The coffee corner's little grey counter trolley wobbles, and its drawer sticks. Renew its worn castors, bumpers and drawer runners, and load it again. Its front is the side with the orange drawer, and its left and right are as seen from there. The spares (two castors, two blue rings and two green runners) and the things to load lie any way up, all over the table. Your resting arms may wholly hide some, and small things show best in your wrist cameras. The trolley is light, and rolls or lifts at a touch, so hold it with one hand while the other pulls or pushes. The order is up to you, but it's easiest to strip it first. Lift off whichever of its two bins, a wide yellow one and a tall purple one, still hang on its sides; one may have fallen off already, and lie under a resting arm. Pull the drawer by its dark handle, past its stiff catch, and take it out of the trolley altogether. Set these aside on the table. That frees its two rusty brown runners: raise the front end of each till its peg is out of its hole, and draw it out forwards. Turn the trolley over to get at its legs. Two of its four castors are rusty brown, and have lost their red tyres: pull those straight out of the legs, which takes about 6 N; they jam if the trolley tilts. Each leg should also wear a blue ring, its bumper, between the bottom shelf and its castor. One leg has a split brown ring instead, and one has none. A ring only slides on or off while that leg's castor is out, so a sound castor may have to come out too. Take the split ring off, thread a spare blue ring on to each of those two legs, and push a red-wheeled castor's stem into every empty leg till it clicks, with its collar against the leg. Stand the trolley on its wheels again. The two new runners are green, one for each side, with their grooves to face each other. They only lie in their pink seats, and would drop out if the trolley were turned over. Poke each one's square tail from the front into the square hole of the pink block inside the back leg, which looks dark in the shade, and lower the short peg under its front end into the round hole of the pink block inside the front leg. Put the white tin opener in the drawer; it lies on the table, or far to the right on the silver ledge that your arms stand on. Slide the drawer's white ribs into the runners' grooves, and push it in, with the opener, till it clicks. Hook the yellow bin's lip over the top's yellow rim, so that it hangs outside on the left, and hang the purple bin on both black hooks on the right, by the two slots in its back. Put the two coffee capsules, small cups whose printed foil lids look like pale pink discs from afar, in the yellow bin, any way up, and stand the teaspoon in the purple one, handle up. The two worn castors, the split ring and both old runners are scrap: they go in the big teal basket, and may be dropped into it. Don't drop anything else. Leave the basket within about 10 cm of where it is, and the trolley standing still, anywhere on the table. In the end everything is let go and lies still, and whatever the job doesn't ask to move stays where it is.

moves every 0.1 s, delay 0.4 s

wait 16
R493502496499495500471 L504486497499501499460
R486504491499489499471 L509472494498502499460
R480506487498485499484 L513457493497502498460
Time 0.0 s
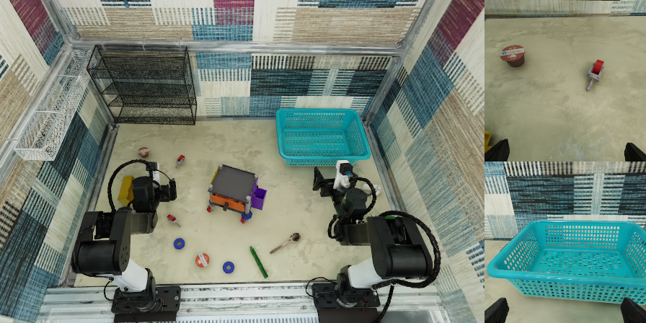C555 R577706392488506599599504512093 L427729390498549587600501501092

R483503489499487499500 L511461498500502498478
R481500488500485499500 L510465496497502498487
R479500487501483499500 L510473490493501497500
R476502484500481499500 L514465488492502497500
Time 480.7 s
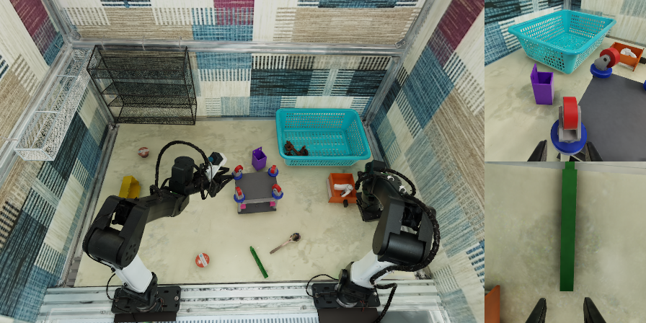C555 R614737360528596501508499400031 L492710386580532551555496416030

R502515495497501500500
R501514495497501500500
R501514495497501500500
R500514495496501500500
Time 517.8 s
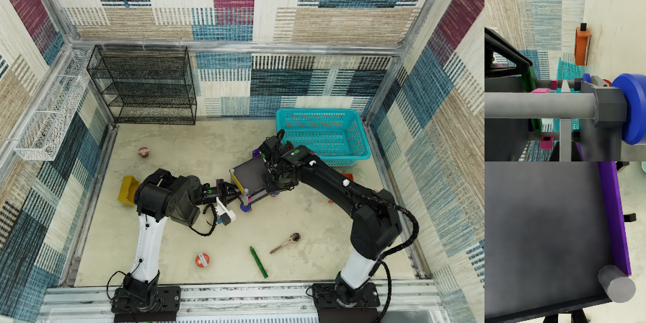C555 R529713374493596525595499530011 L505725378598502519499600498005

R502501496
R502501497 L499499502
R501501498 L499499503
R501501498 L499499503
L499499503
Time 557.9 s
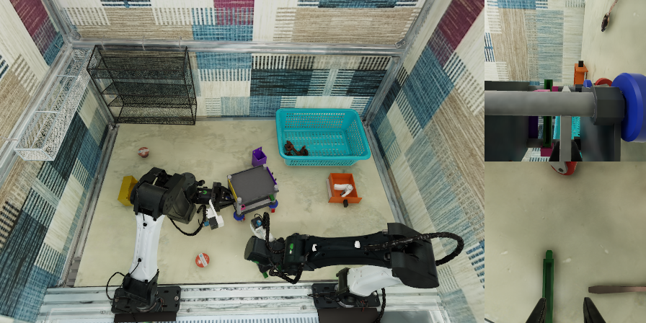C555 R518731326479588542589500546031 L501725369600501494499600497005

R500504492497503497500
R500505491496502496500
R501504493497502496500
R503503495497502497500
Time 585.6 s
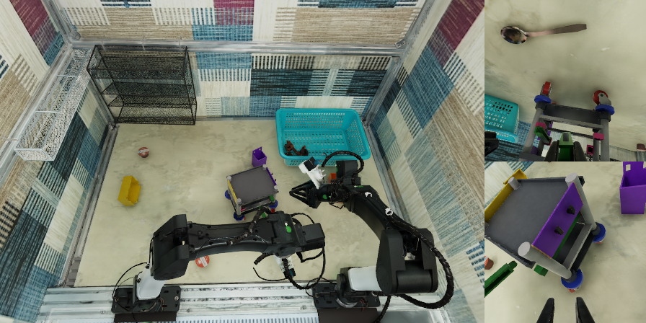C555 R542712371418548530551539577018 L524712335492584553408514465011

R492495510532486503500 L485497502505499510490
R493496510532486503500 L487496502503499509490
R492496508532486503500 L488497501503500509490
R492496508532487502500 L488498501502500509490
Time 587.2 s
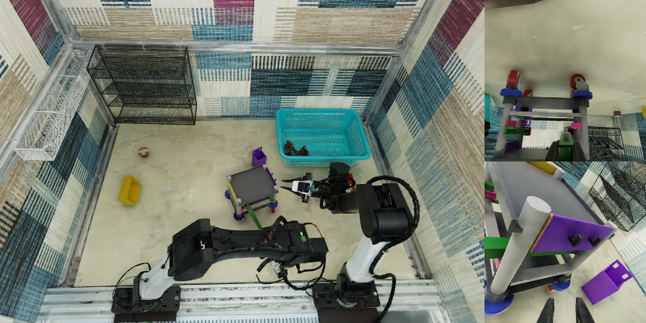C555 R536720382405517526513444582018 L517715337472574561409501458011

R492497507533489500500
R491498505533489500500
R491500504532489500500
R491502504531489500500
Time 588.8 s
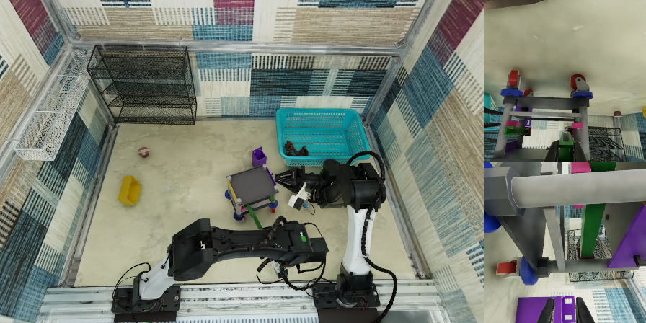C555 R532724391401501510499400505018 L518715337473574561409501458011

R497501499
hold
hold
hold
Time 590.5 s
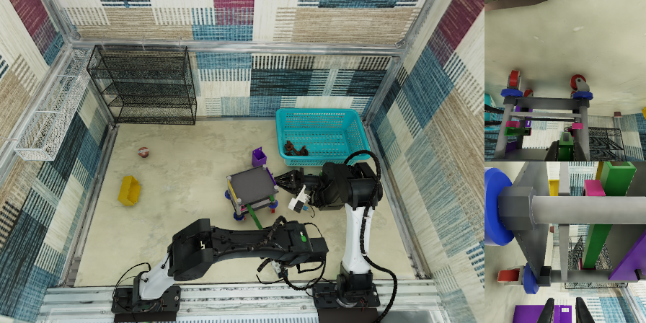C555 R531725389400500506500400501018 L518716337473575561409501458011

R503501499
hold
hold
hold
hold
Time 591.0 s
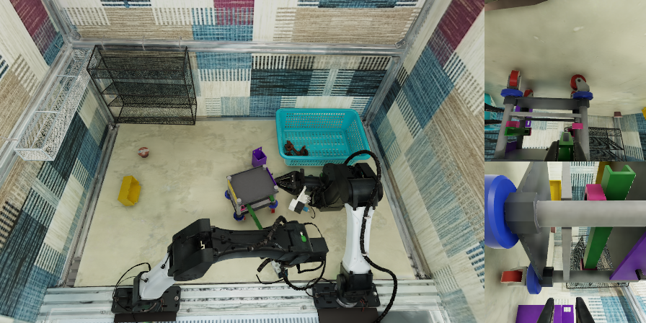C555 R532726388400500507500400502018 L518716337473575561409501458011

R499499499500499500500
R497499499
R497499499
R497499499
R493499496500498500500
R488499493500496500500
R483499491500495500500
R480499489500493500500
R480499489500494500500
R483499490500494500500
R488499493501496500500
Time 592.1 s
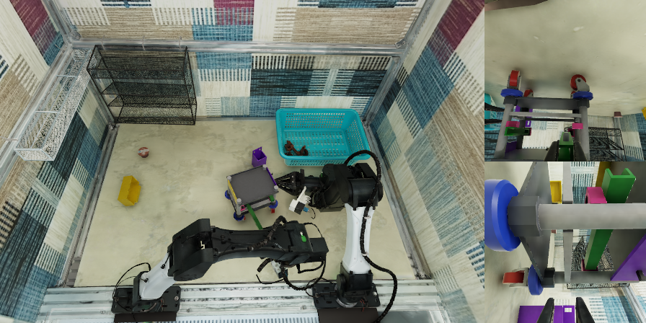C555 R530726387400500505500400502018 L518716337473575561409501458011

R489499493501496500500
R490499494501497500500
R489499493501496500500
R490499494501497500500
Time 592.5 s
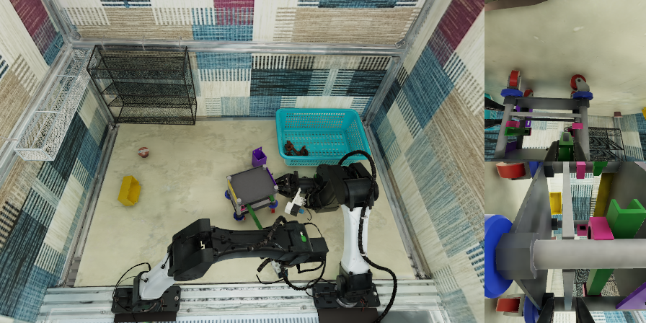C555 R525726384400500499500400503018 L518716337473575561409501458011

R491499494501497500500
R490499494501497500500
R489499493501496500500
R491499494501497500500
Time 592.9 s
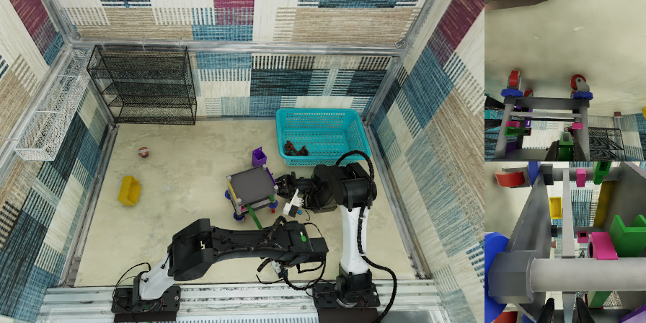C555 R523726383400500497500400503018 L518716337473575561409501458011

R494499496
R496499498
R496499498
R496499498
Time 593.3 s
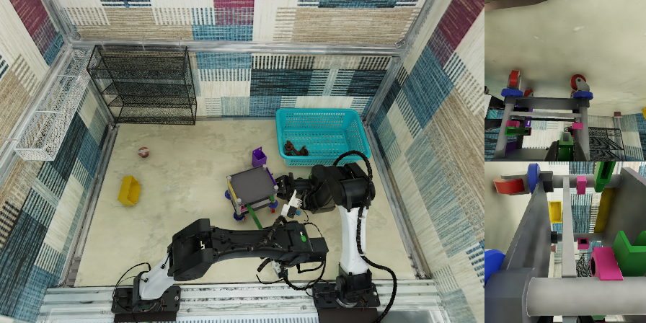C555 R521726381400500494500400503018 L518715337473575561409501458011

R497499498
R498499499
hold
hold
hold
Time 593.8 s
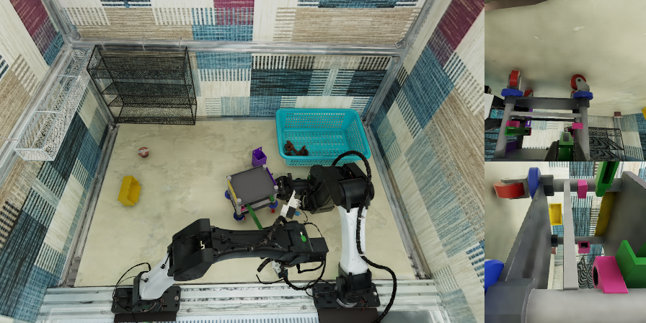C555 R520726381400500494500400502018 L518715337473575561409501458011

R500498500
R500498500
hold
hold
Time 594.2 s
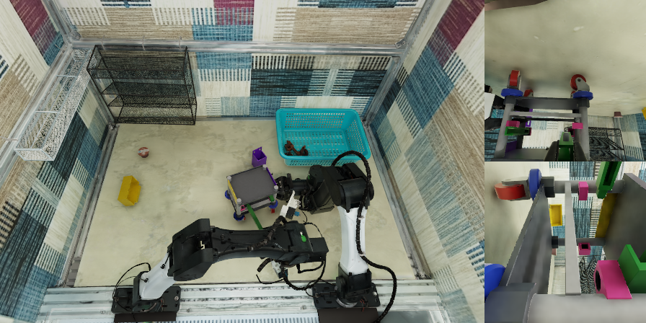C555 R520726380400500493500400502018 L518715337473575561409501458011

hold
hold
R500498501500500500482
R500498501500500500482
R500500500499500500494
R500502500499500500495
R500502500499500500495
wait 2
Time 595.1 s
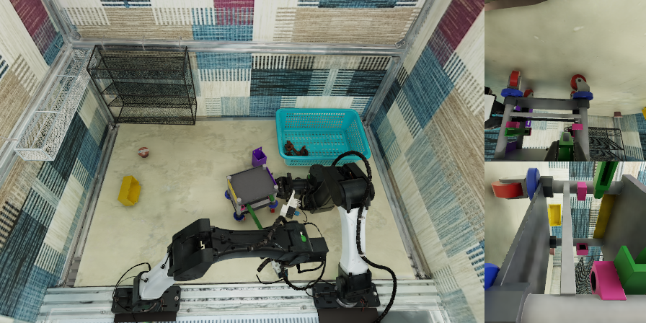C555 R520725381400500493500400501006 L518715337473575561409501458011

hold
hold
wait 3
L493497508498501500490
L487495516497501500490
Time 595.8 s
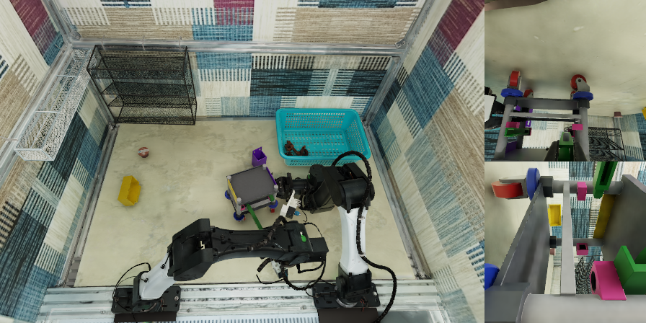C555 R520725381400500493500400502006 L518715337473575561409501458011

L482493522496501500490
L482493525495502500490
L486499523495503501490
L490504519496504501490
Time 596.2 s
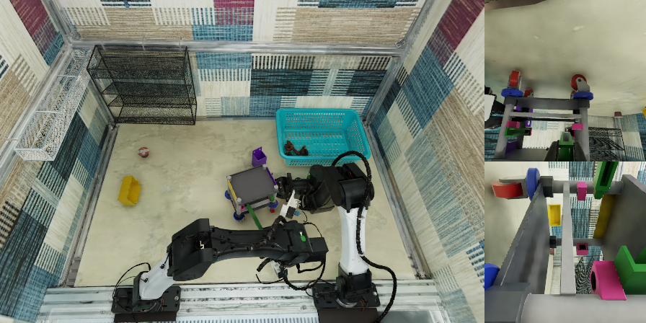C555 R520725381400500493500400501006 L516715338473575560409501459011

L495506514497503501490
L497507512498503500490
L499506511
L498505510
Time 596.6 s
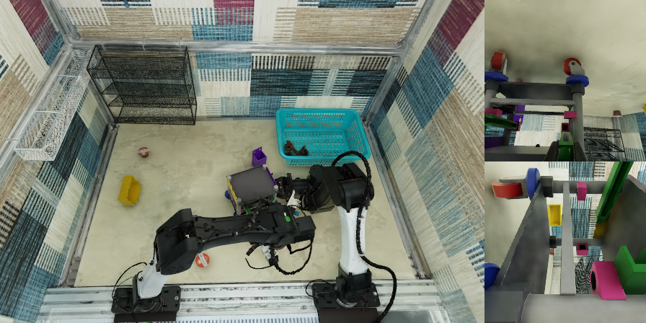C555 R520725381400500493500400501006 L509712346473577557409500458011

L498504510
L499504508
L499504508
L499504508
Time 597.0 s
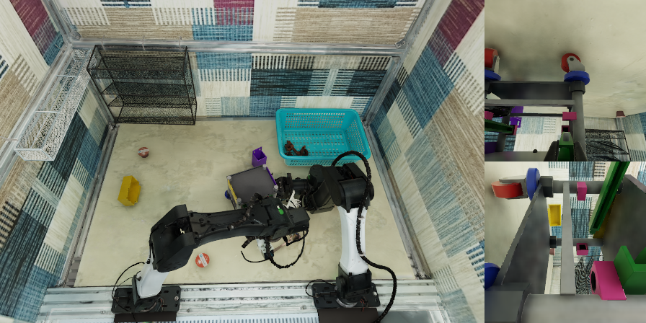C555 R520725381400500493500400501006 L508713350473578557409499459011

L499504508
L500504505
L501504503
L502503501
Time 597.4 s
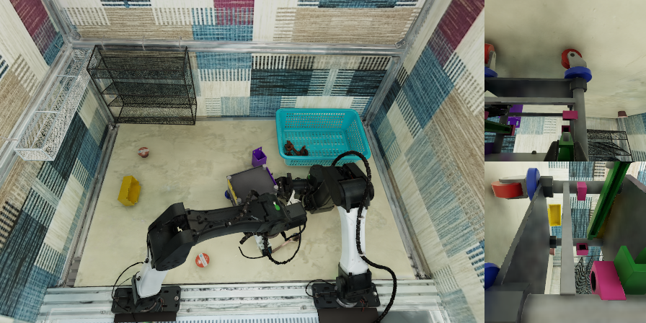C555 R520725381400500493500400501006 L507713352474578557408499460011

L501503501
L501503501
L501503501
L501503500
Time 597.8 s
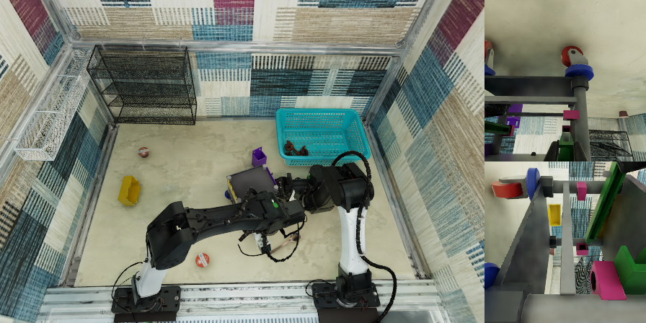C555 R520725381400500493500400501006 L506713353474578557408499460011

hold
hold
hold
hold
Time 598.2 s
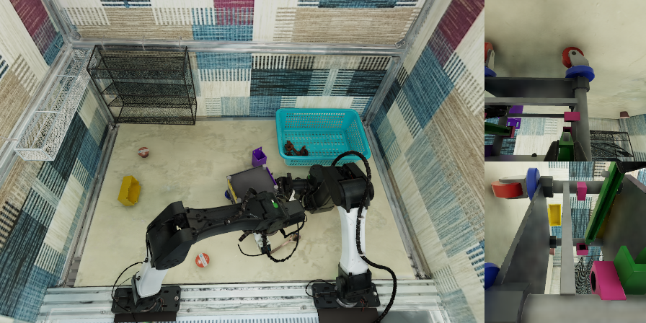C555 R520725381400500493500400501006 L507714353475578557408499460011

hold
L498501501
L497501502
L497501503
L498500503
L499499503
L499499504
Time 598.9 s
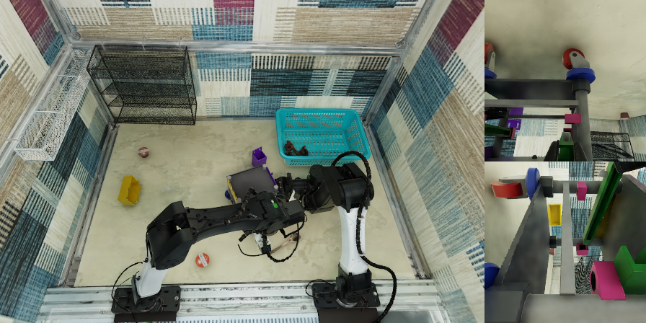C555 R520725381400500493500400501006 L506715354474579556408499460011

L500498503
L500498502
hold
L501498500
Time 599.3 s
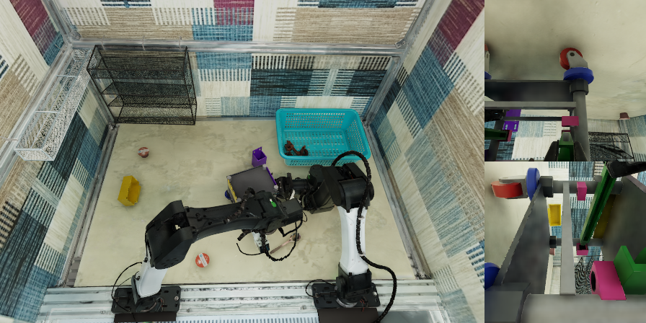C555 R520725381400500493500400501006 L505715355474579556408498460011

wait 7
L500500501
L500501502
L500501503
L499501504
L497502504
L497502504
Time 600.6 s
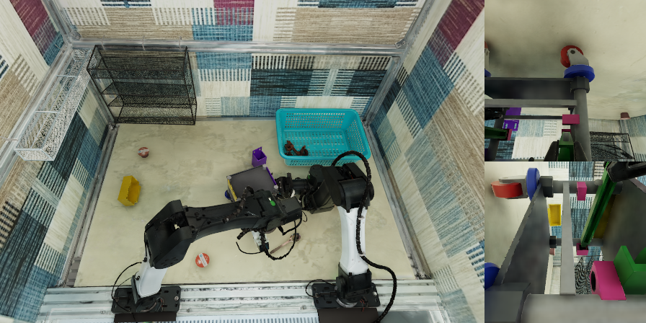C555 R520725381400500493500400501006 L506715355475579557408499460011

L496503505501501501490
L496503506
L497503505
L498502504
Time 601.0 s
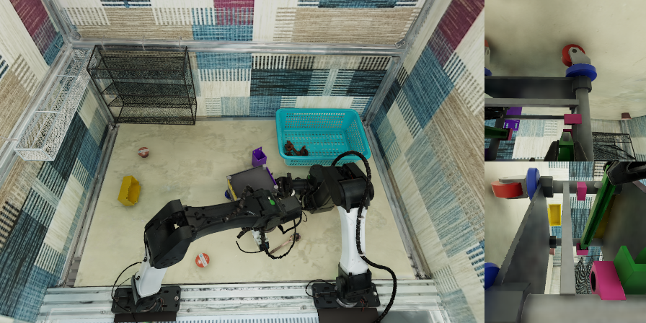C555 R520725381400500493500400501006 L505715356475579556408499461011

L498502504
L499502504
L499502504
L499502504
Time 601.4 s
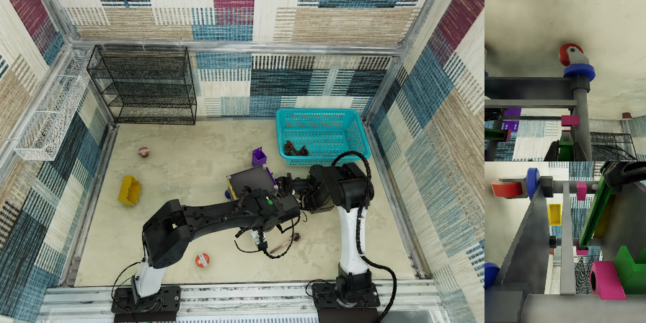C555 R520725381400500493500400501006 L505715356475579557408499462011

L499502504
L499501503
L499501502
hold
R500500498
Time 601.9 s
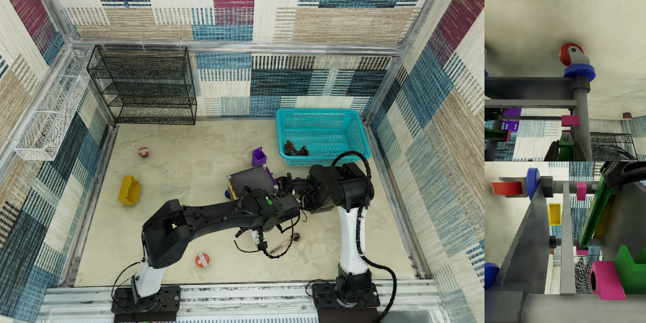C555 R520725381400500494500400501006 L505715357476578557408499462011

R500500498
R500500498
R500500498 L499502500502501502490
L500502497503503502490
L499503497503503502490
L499502497503504502490
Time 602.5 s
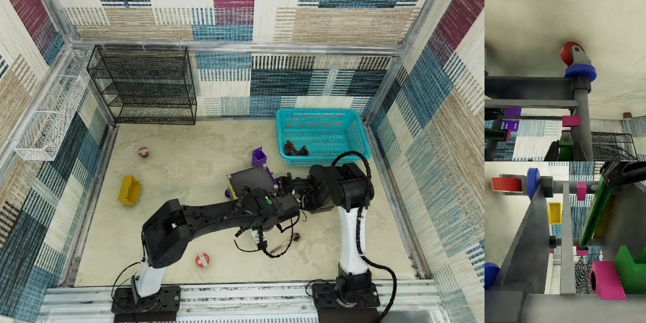C555 R520725381400500494500400501006 L504715357475578557408499461011

L500500496501503501490
L501499495
L501498495
L501498495
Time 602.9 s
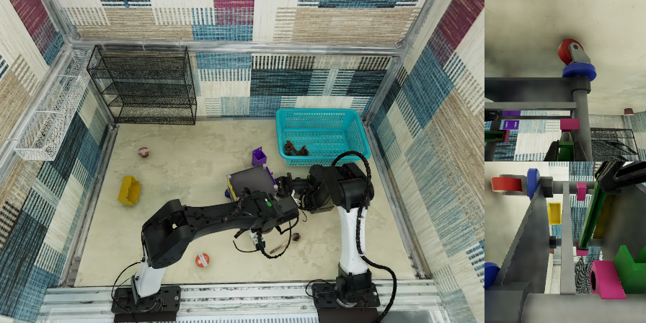C555 R520725381400500494500400501006 L504716358475575561407499463011

L501498495
L500498496
L500498496
L500498496
L500498497
L500498498
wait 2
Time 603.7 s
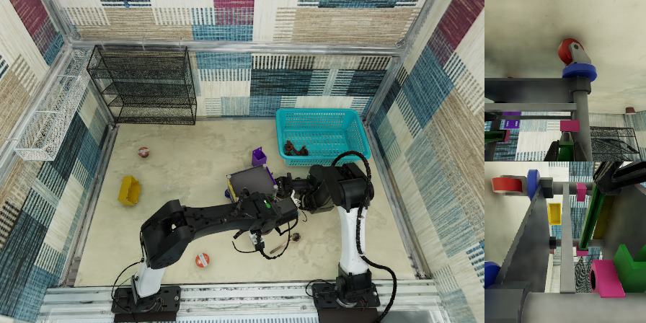C555 R520725381400500494500400501006 L504717358475575561407498464011

hold
hold
L501501501502499499490
L501503501504499499490
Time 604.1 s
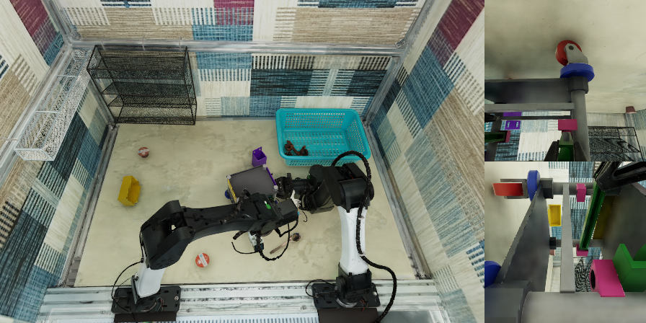C555 R520725380400500493500400501006 L503716357475575561406497465011

L501504501506499500490
L501506502507498500490
L501506502508498501490
L501507502508498501490
L501506503507498501490
L501505503505498501490
R500500502 L500505504505498501490
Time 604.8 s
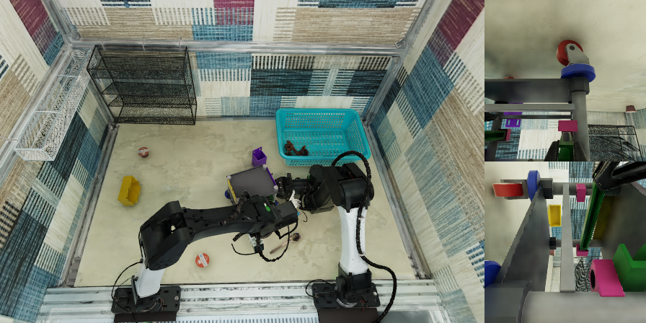C555 R520725380400500493500400501006 L503717357475573564406499465011

L501505504504498501490
L500505504504498501490
L500505504504498501490
L501505504504498501490
